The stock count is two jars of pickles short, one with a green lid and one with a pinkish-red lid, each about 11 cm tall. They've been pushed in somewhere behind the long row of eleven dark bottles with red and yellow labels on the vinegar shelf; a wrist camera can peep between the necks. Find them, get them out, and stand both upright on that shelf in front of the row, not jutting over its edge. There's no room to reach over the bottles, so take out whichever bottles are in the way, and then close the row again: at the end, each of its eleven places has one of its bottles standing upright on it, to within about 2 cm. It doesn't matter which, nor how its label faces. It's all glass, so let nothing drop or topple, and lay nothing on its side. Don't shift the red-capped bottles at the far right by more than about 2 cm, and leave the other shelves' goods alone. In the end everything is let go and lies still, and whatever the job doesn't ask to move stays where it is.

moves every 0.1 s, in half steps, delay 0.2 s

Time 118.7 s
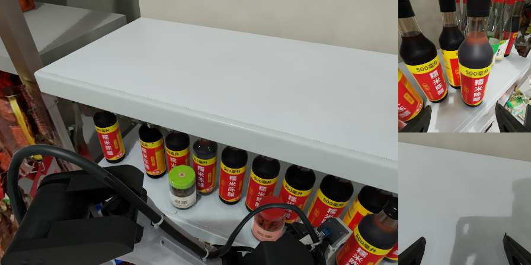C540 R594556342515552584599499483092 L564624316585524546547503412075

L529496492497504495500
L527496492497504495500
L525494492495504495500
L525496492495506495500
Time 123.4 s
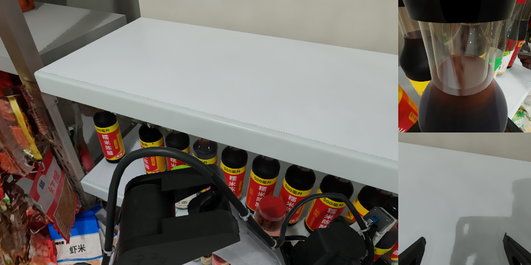C540 R594556342515552584599499483092 L587627323587522544545500411064

L515408495501502475490
L498374492501504469490
L481338490502506463490
L481342490502506463490
L488346490503506458490
L465362489504508462490
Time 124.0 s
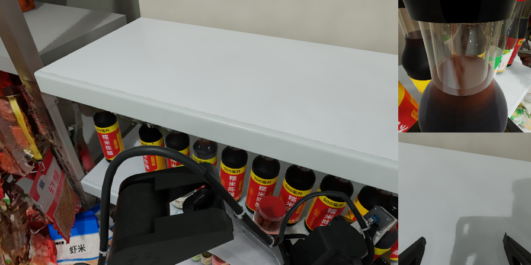C540 R594556342515552584599499483092 L586626322587523543545501410064

L437380485503512469490
L424384482504514471490
L425384484505514468490
L424390480505516468490
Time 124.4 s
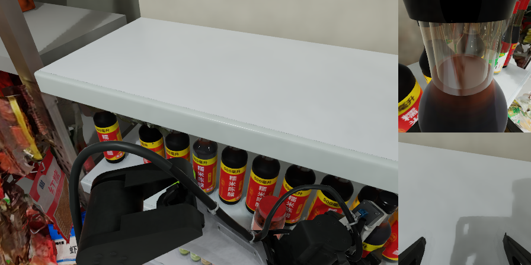C540 R594556342515552584599499483092 L579622322588522541542499409064

L418402479506516470490
L445406482506514470490
L445408482506514470490
L436414481506516472490
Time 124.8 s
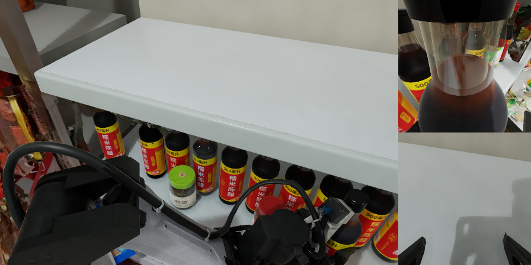C540 R594556342515552584599499483092 L565620321590522538539499408064

L420418479507518474490
L445416482508514472490
L446414485508514472490
L439418485508514472490
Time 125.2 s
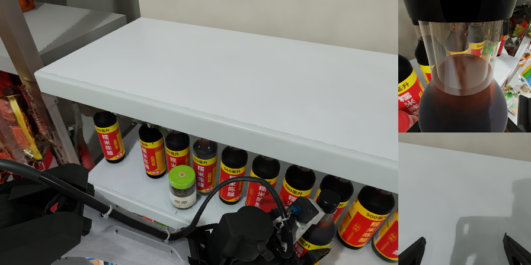C540 R594556342515552584599499483092 L553620320591522535536499407064

L422420489508514474490
L446420487510512471490
L450420495512512473490
L445426502513510475490
